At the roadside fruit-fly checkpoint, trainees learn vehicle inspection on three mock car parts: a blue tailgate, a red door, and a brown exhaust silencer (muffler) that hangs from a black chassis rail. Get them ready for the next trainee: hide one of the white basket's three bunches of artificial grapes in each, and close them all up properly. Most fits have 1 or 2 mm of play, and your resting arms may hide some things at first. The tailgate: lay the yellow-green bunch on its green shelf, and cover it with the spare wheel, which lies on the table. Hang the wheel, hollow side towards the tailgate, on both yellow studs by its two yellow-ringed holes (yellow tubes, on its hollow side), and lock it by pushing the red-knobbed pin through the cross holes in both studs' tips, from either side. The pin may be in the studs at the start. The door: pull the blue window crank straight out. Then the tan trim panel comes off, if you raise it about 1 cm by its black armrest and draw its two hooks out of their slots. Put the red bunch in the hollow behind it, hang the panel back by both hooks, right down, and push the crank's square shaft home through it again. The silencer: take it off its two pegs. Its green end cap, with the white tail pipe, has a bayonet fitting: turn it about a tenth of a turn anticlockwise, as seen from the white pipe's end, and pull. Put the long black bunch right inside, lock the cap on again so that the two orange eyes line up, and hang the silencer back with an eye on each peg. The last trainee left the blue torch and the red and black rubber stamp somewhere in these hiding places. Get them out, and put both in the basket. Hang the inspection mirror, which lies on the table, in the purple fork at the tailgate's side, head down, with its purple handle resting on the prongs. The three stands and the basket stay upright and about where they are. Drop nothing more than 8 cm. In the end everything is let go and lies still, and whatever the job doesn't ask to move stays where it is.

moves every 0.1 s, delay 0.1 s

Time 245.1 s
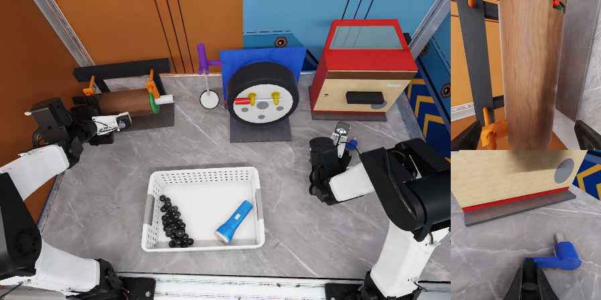C560 R576680357548541578587492451017 L402648371507548587507587451098

R501502499499500500485
R501502499
R501502499
R501502499
R501502499
R500502499
R500502499
R500502499
R500502499
hold
R500502499
R500502499
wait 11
R498485499
R496469500499498500490
R483458505499490502490
R470448512501482505490
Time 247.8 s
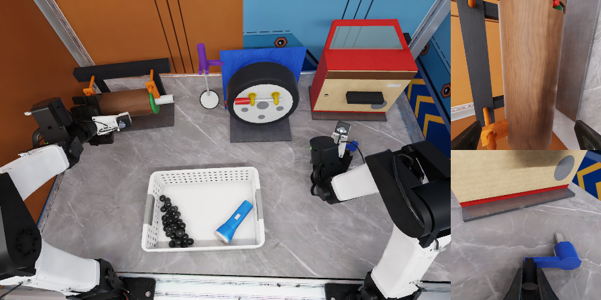C560 R576678355546547576588489454016 L402648371507548587507587451098

R455448517502473506490
R445451519502467506490
R447456520503468505490
R453458521505471504490
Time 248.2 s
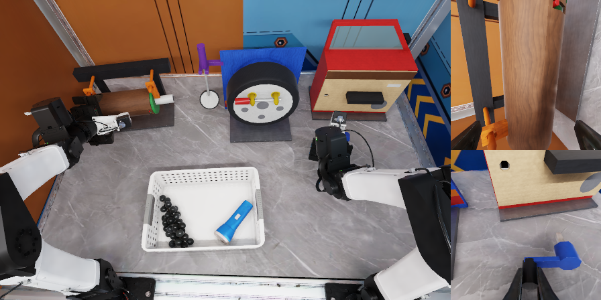C560 R565670357522555581597493478016 L402648371507548587507587451098

R466459531508480504490
R476458540511487503490
R484460536513492502490
R490468527512496501490
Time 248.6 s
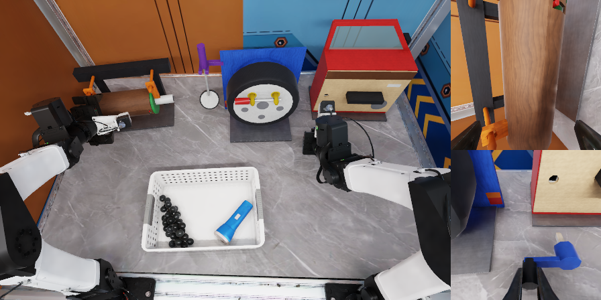C560 R557666363507556583600497494016 L402648371507548587507587451098

R493475515510497500490
R494475514510498500490
R495473515511499500490
R495473515511499501490
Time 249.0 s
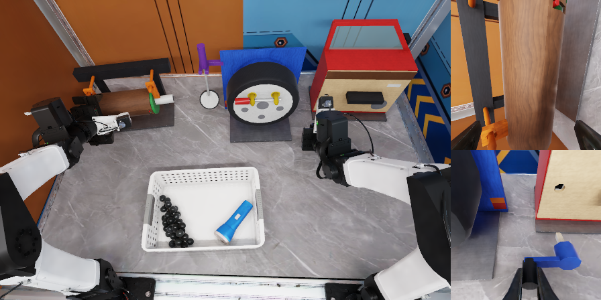C560 R557666363506557582600497495016 L402648371507548587507587451098

R495473515511500501490
R496475514511500501490
R497480510509500501490
R499487506506501501490
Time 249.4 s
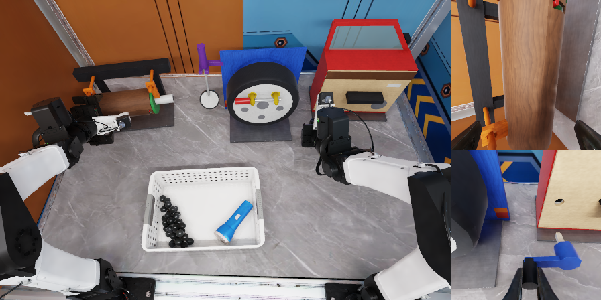C560 R556662367505551586600497496016 L402648371507548587507587451098

R500492503503501501490
R501495501
R501497500
R500498500
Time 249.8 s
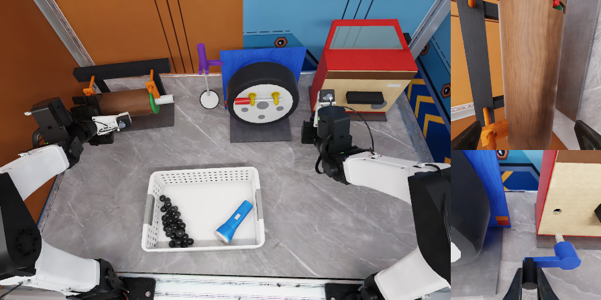C560 R556660367505549587600497496016 L402648371507548587507587451098

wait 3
R499500500504500500490
R498501502507500501490
R499502502510501501490
R499508500510501501490
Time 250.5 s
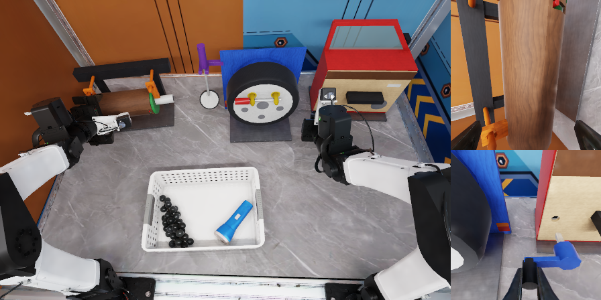C560 R556657369505542591600499494016 L402648371507548587507587451098

R499513500509501501490
R498515500509500501490
R498512500509500501490
R498510500510500500490
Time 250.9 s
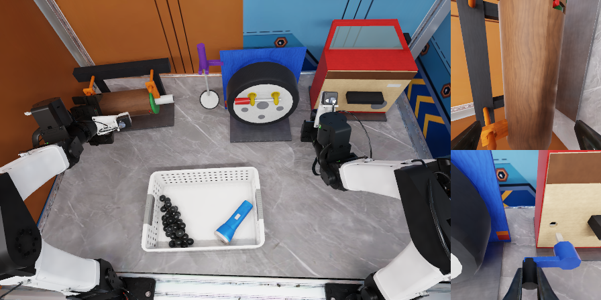C560 R557658370506532594600502493016 L402648371507548587507587451098

R498508500511500500490
R498507500511500500490
R499507498507500500490
R499507497504500499490
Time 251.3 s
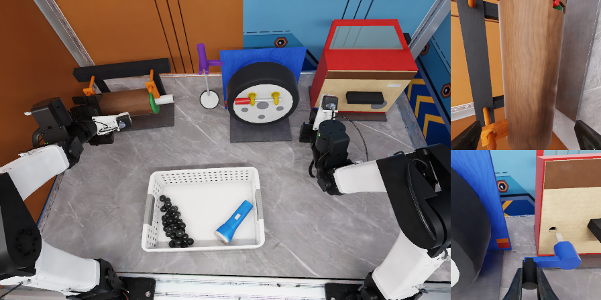C560 R557658372507522597600504492016 L402648371507548587507587451098

R498508495
R498513495
R498517494496499498490
R498519494495499498490
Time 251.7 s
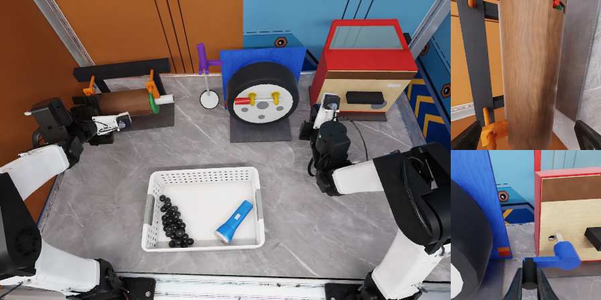C560 R557655372508516598599505491016 L402648371507548587507587451098

R499518494495499498490
R499513496497499498490
R500506498
hold
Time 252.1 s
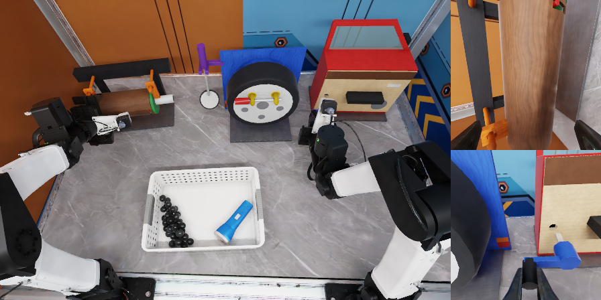C560 R556660370507521598600503492016 L402648371507548587507587451098

R499498500
R499498500
R499498500
hold
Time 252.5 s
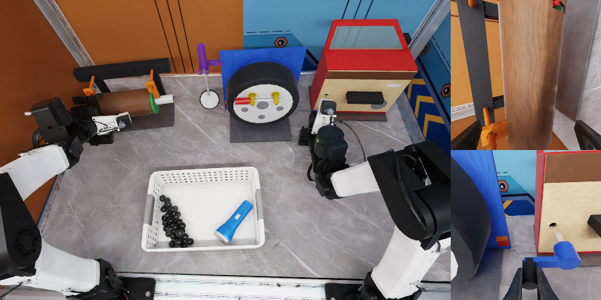C560 R556660370507520598600503492016 L402648371507548587507587451098

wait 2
R500499503
R501499506501500501490
R502499509
R502499512501500502490
R501497514502500503490
R501495515502500503490
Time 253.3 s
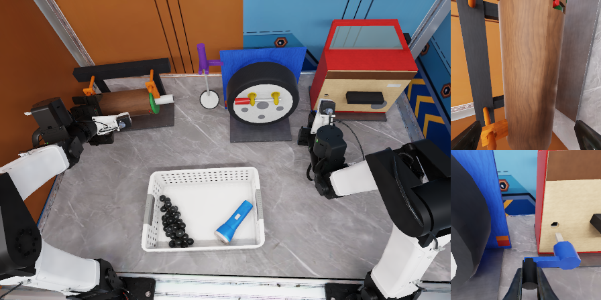C560 R556661372507520598600503493016 L402648371507548587507587451098

R502495515502500503490
R504496515502500503490
R504497512502500503490
R504498508
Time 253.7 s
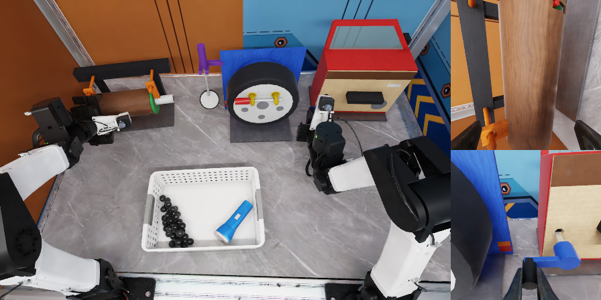C560 R555660374506519598600504493016 L402648371507548587507587451098

R504497506
R504495506
R504496506
R504496506
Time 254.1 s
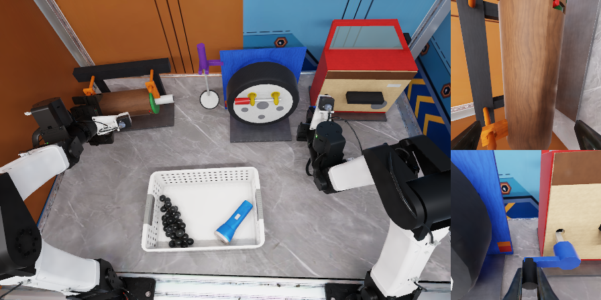C560 R555660375505519598600504494016 L402648371507548587507587451098

R503497505
R502497504
R502497504
R502498503
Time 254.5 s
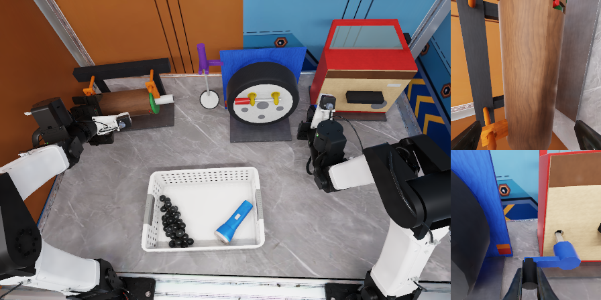C560 R557659376506518598600506493016 L402648371507548587507587451098

hold
R499502499
R499501499
R499501499
R499502499
R499501499
R499501499
R499501499
R499501499
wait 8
R501502499
R501502499
R501502499
R500502499
R500502499
R500502499
R501502499
hold
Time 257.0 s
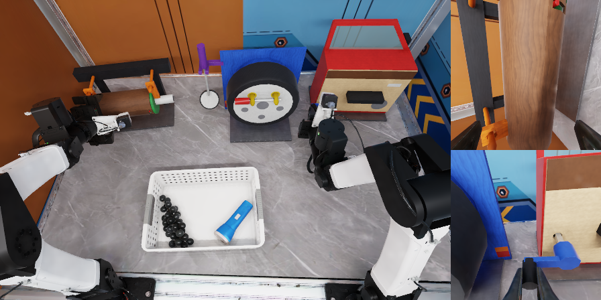C560 R557659376506518598600506493016 L402648371507548587507587451098

hold
hold
hold
R498500500
R497499500
R498499500
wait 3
R500499502499501499490
R501499504
R501499506
R500497508
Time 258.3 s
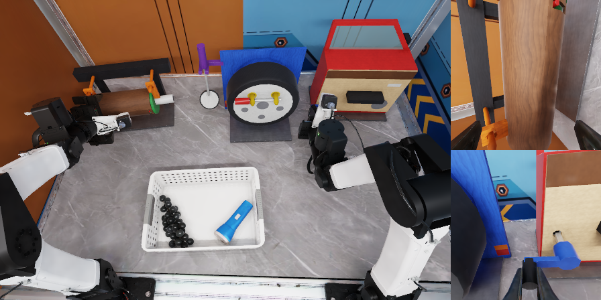C560 R557660376506519598600506493016 L402648371507548587507587451098

R500497507
R501498506
R501498504
R501498504
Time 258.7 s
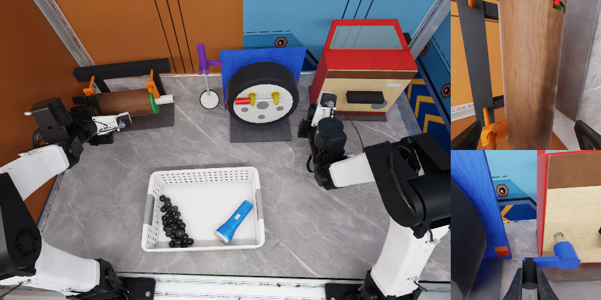C560 R557660377506519598600506493016 L402648371507548587507587451098

R501498504
R501498504
R501498503
R502499502
hold
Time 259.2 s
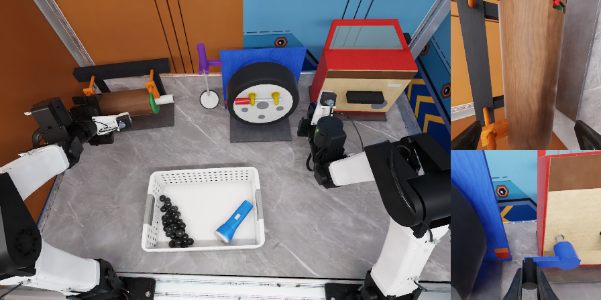C560 R557659378506519598600506493016 L402648371507548587507587451098

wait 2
R500501503
R501503505
R501504506
R501503506
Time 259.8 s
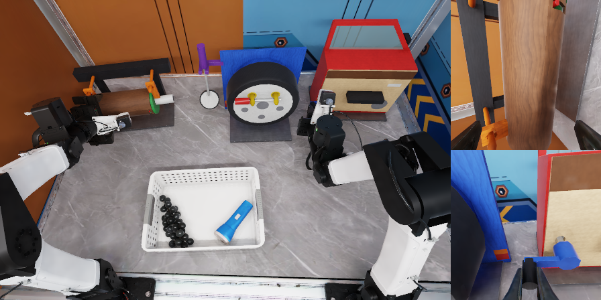C560 R556660379507519598600505492016 L402648371507548587507587451098

R500503507
R500503505
R500501505
R500500505500498501490
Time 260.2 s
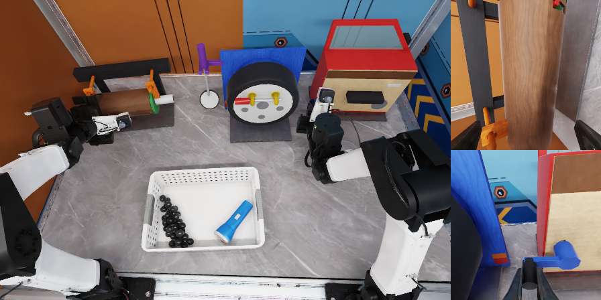C560 R557660381508518598599505491016 L402648371507548587507587451098

R500499506
R500499504
R500499502
hold
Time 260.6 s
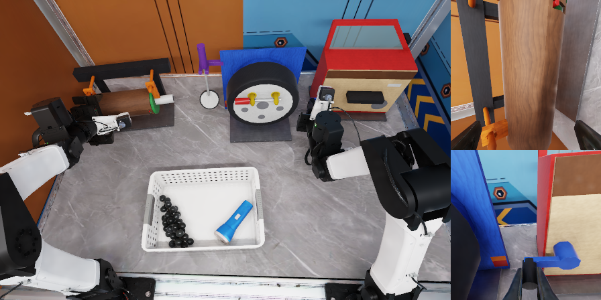C560 R557660382507518598600505492016 L402648371507548587507587451098

hold
R500499502
R500499503
R500499503
R500499502
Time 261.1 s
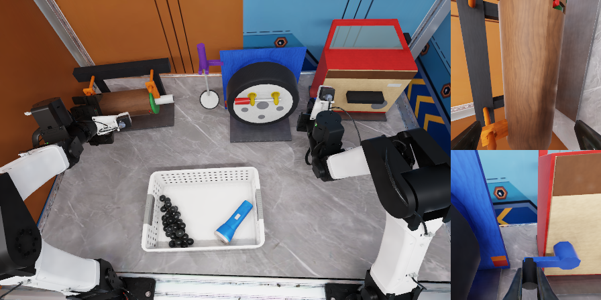C560 R557660383507518598600506492016 L402648371507548587507587451098

R499499502
R500499502
hold
hold
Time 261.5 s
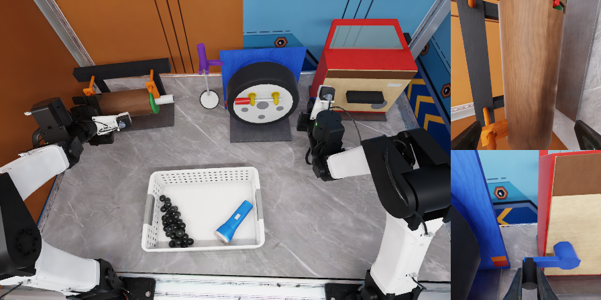C560 R557660383506518598600506493016 L402648371507548587507587451098

hold
hold
hold
R500500500500500500521
R500500500500500500521
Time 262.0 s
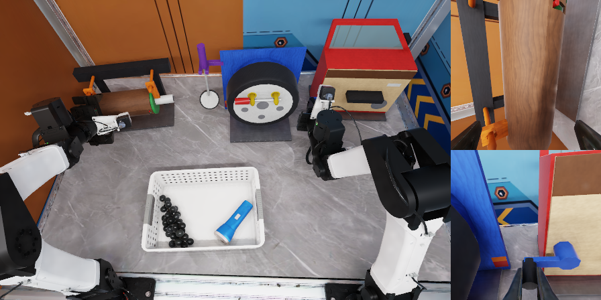C560 R557660383506518598600506493017 L402648371507548587507587451098

R500500500500500500518
R500503498
R500503497
R500503497
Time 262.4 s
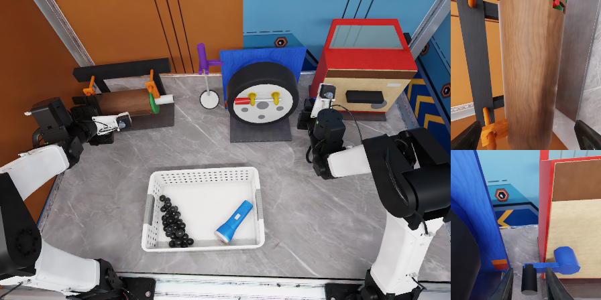C560 R557659384505518598600506494036 L402648371507548587507587451098

R500503497
R500503498
R500503498
R500503498
R500503498
R499502498
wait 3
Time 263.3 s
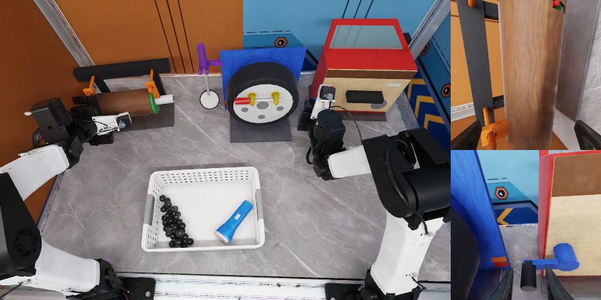C560 R557660383505518598600506494036 L402648371507548587507587451098

hold
R499495488 L505500500499500501500
R497491475501500501500 L511500500498500501500
R498488466 L510500500
R496477465505501501500 L507499499
R496471480507501502500 L500498498
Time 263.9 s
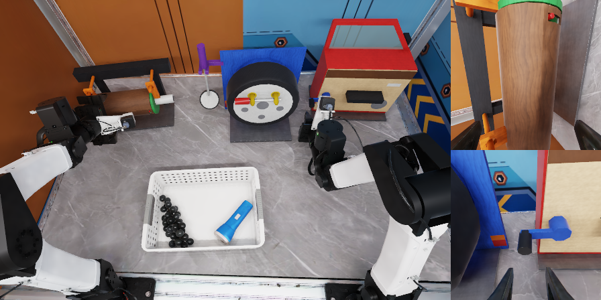C560 R557664373505524597600503494036 L405649371508550586505586450098

R499474492507501503500 L499497499
R500478501507501503500 L500496499
R500482502506501503500 L499496499
R500483501505501502500 L500496499
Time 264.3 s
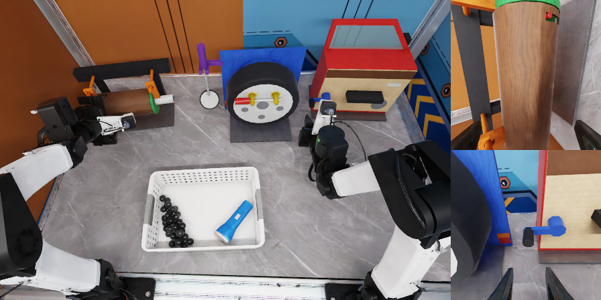C560 R556661371505522597600504494036 L405649371507550586505586449098

R501485501505501502500 L500495500
R501486501504501502500 L501496500
R500488501503501502500 L501498501
R500493501
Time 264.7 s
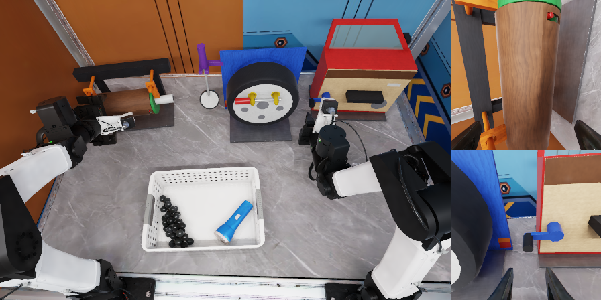C560 R556659371505519598600505494036 L405649371507550586506586450098

R499497500
hold
hold
R499502500
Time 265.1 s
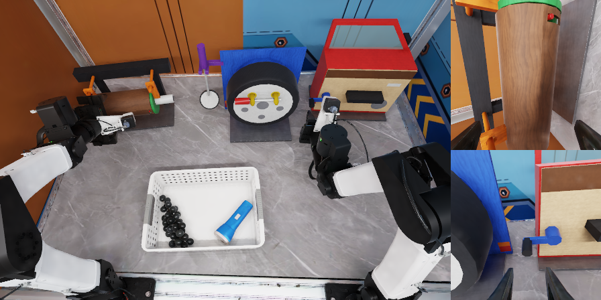C560 R557657371506518598600506493036 L405648371507550586506586450098

R499501500
hold
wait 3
L501507510
L503514521
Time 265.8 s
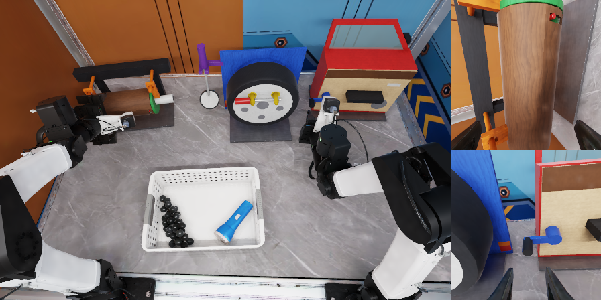C560 R556657371506518598600506493036 L405648371507550587506586450098

L504521530
L503526532
L501522531
L499517532
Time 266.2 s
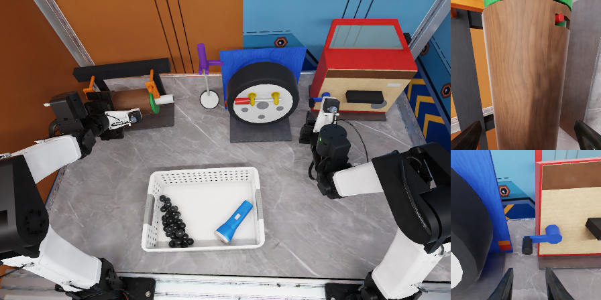C560 R556658371506519598600506493036 L407655380508552585506585448098

L499509523503499500500
L498506513
L498505504
L498505503
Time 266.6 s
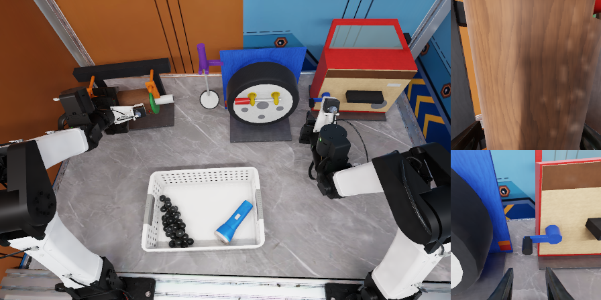C560 R556657371506519598600506493036 L407656385508550586506586450098

L498506502
L498506502
L499507501
L499506500
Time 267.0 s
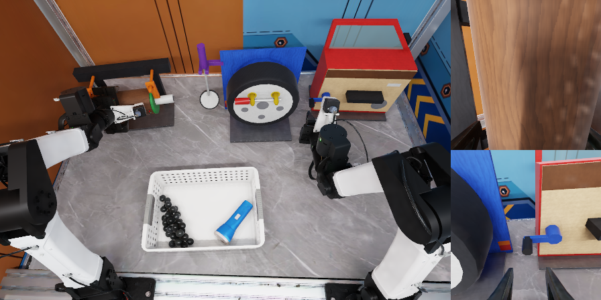C560 R556657371506519598600506493036 L407656386508549587506587450098

L499504499
L499502499
L500502499499499500460
L500503498499500500460
